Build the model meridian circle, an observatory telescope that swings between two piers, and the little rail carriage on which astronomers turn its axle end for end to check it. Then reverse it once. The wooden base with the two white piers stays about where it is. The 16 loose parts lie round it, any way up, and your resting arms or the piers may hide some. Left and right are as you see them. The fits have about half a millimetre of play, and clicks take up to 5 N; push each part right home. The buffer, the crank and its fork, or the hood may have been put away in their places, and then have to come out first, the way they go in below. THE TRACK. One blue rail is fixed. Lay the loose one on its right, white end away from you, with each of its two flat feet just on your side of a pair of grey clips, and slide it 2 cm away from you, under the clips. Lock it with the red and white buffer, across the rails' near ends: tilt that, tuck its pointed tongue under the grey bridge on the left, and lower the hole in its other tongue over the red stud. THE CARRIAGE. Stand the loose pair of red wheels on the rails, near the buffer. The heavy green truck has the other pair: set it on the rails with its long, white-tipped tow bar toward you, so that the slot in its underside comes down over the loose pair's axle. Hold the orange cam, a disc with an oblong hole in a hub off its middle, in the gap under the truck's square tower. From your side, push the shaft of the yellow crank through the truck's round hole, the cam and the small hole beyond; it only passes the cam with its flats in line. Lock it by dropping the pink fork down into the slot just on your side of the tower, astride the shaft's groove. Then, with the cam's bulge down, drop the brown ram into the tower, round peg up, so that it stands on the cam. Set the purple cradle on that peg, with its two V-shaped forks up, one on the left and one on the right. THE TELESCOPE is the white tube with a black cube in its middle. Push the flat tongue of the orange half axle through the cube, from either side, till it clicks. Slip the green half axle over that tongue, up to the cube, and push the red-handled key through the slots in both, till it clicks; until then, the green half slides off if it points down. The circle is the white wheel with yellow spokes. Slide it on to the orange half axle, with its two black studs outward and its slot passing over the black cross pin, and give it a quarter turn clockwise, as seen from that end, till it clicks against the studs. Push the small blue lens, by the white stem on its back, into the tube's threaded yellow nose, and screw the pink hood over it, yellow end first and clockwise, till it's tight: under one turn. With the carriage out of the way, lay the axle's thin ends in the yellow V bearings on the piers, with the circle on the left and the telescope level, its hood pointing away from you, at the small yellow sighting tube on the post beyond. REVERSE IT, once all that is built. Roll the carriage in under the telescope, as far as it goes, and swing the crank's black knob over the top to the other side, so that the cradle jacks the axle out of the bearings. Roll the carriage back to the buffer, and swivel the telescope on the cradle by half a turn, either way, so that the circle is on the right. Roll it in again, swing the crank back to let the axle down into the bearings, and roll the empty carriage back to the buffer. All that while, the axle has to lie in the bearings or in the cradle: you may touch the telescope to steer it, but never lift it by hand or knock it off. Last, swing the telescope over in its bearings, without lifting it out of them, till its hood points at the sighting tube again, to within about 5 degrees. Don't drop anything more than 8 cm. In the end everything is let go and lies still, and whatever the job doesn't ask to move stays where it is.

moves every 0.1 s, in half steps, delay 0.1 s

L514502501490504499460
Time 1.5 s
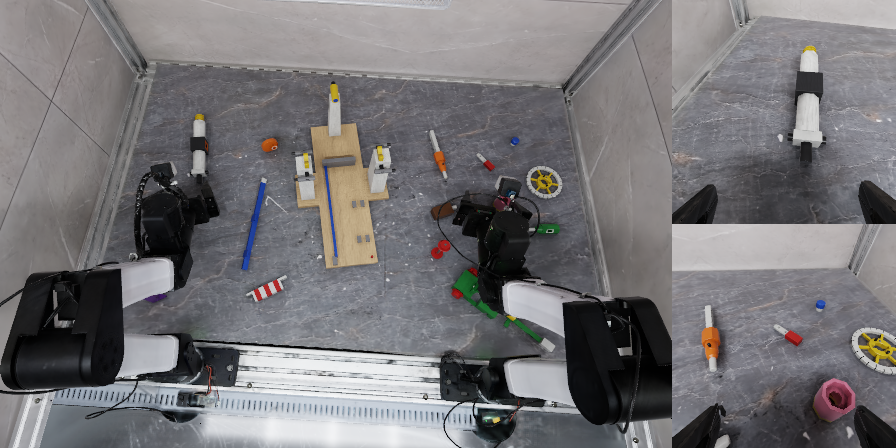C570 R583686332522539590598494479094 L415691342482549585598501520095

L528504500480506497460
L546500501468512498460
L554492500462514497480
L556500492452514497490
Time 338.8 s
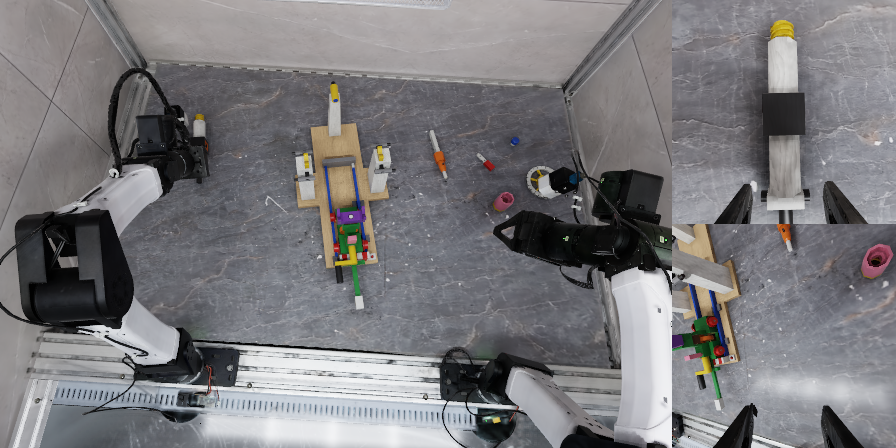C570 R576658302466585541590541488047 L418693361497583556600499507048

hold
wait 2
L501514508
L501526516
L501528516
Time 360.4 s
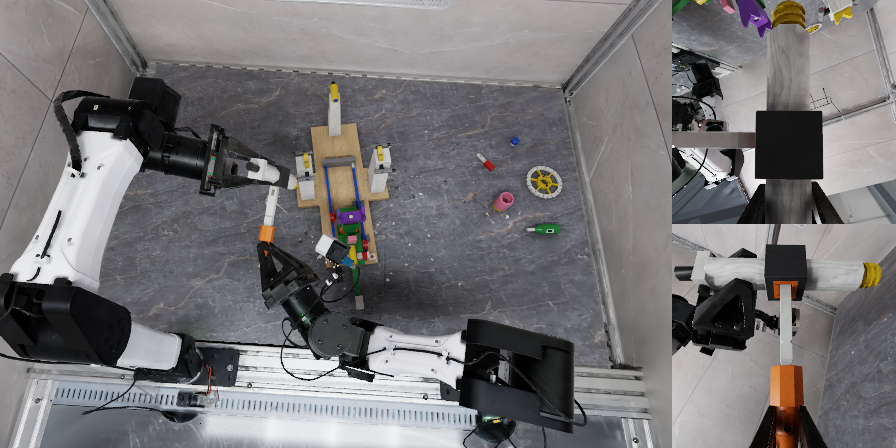C570 R469649294445489583527591530015 L474634318595530493517466593028

R501494514
R501494512
R501492514
R501494512
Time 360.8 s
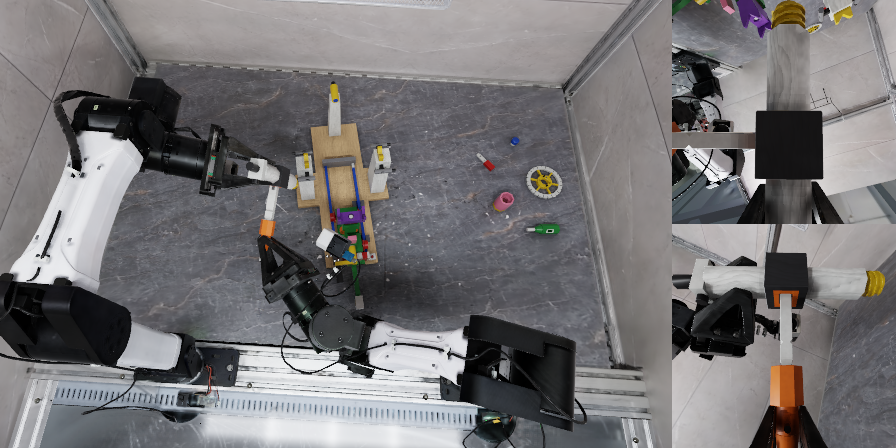C570 R470649296445489583527591531015 L474634318595530493517466593028

R501494508
R500496504
R500496504
R500496502
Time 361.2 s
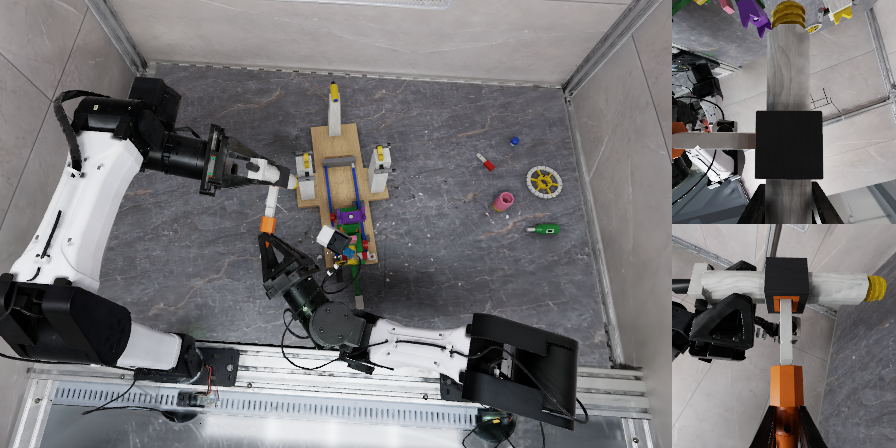C570 R470648297445489583528591531015 L474634318595530494517466593028

R500496502
R500498502
hold
hold
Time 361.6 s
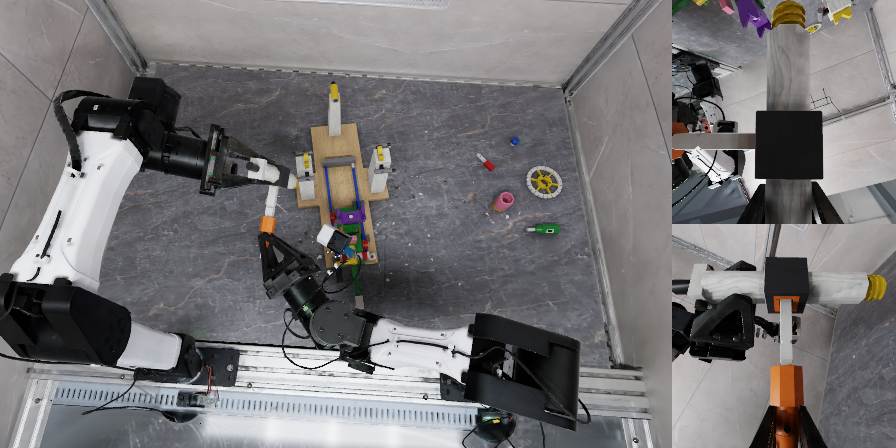C570 R470648297444489582527591530015 L474634318595530494517466592028

R501496512
R501496520502500502490
R502492530
R505488536 L502502496
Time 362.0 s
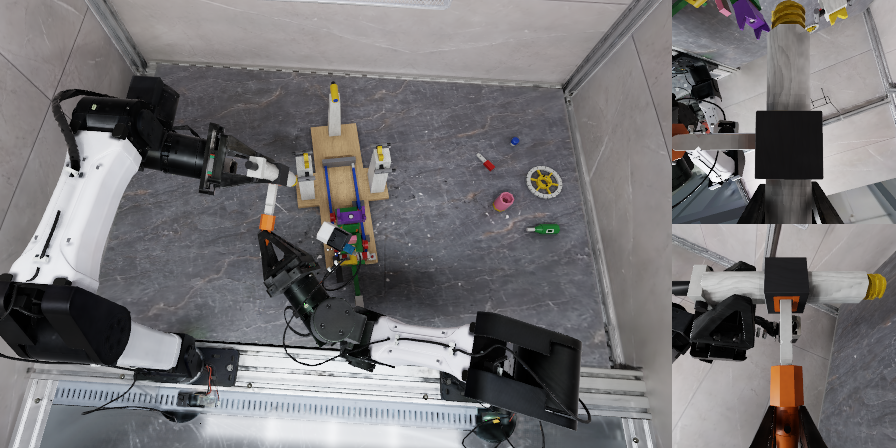C570 R470648298443489581526591531015 L474633319595530495516464592028

R507486540 L503504492494502500490
R509484545 L505504488492502501490
R514480551500506502490 L507506485490504501490
R516476557500508504490 L509506483490504501490
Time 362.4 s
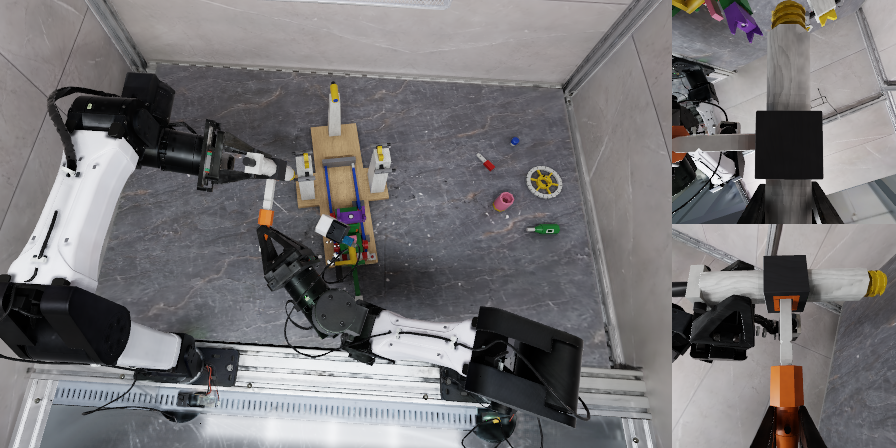C570 R469647300440489579526591532015 L473633321595530497515461591028

R518472563500510504490 L511508479488504501490
R523470569500512504490 L512510477484506501490
R529466566501518508490 L512514469480506503490
R535460564501522512490 L513518463476506504490
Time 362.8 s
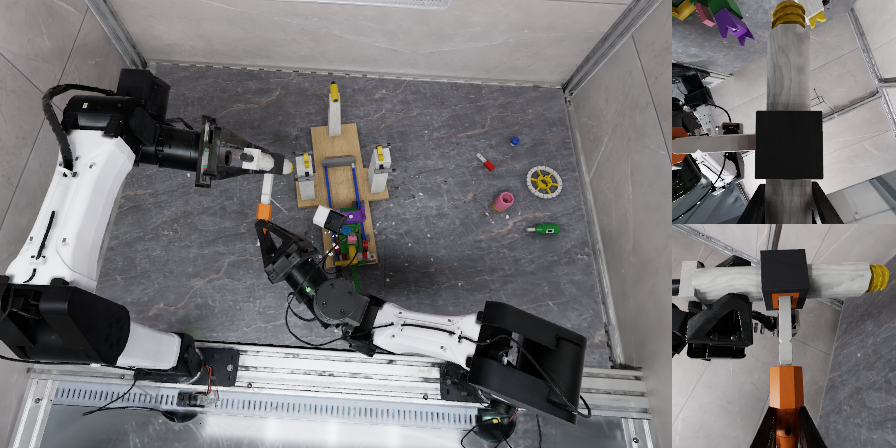C570 R468647303437490577526591533015 L472632323595530500514458590028

R541458565501528514490 L515522457470508506490
R545454569501530516490 L515526453466508506490
R545454569501530516490 L515526451466508506490
R545454569501530516490 L515526451466508506490
R545454567503530516490 L517526451466508506490
R545454567503530516490 L517526451466508506490
R545454567503530516490 L517526451466508506490
R543458565501528514490 L517524455470508506490
R538462561501526514490 L515522457472508504490
R534466558501524512490 L515520461476508504490
R532470554501522510490 L515518463478508504490
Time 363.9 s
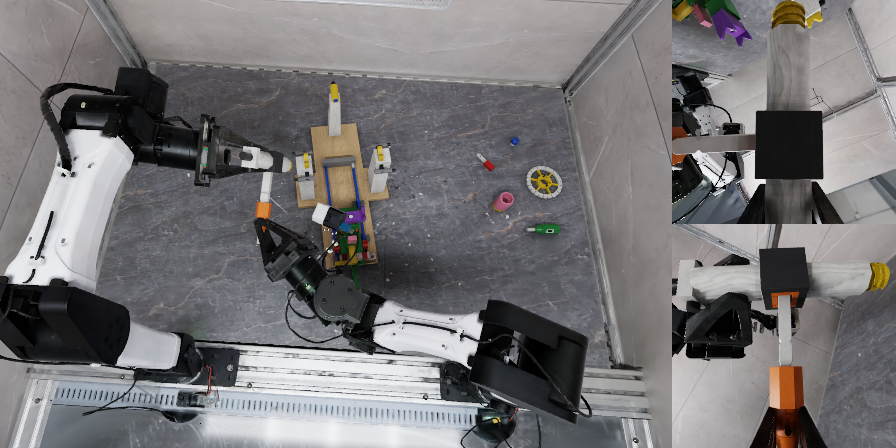C570 R468647303436490576526590534015 L471631323595530500513457589028

R528472552501520508490 L516516465480508501490
R528474552501520508490 L516516465480508501490
R528474552501520508490 L516516465480508501490
R528474550501520508490 L518516465480508501490
R528474550501520508490 L518516465480508501490
R528474550501520508490 L518516465480508501490
R530472550501520508490 L516516465480508501490
R528472550501520508490 L516516465480508501490
R528472550501520508490 L518516465480508501490
R530474550501522510490 L518516465480508501490
R530474550501522510490 L516516465480508501490
R530474550501522508490 L518516465480508501490
R530472550501522510490 L518516465480508501490
R530472550501522510490 L518516465480508501490
R530472550501522510490 L518516465480508501490
R500500500500500500490 L500500500500500500490
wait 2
R504500504
R504500506
R504502504 L497496508506498500490
R502502502502502500490 L493492517510498499490
R502504500 L492490523514496499490
R502506500 L488488527518494499490
R502508498502502498490 L486488531518494499490
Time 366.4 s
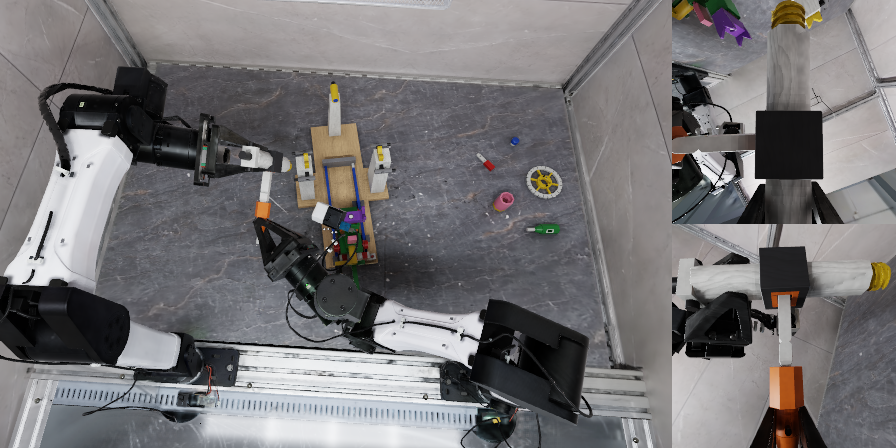C570 R468647303435490576526590534015 L471631323595530500513458590028

R502508498 L484486533522494498490
R502510496 L486486533522494498490
R501514492506500496490 L486486533522494498490
R501516490508500495490 L486486533522494498490
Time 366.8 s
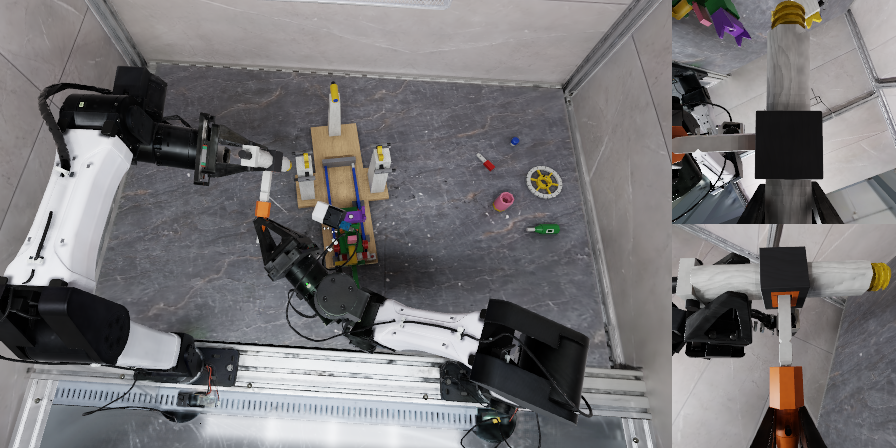C570 R468647303435490575526590534015 L471631323595530501513458590028

R501516488508500495490 L486488531522494498490
R501516488506500496490 L486488531522494498490
R501518488 L486490529522494500490
R499518488 L488492529520496501490
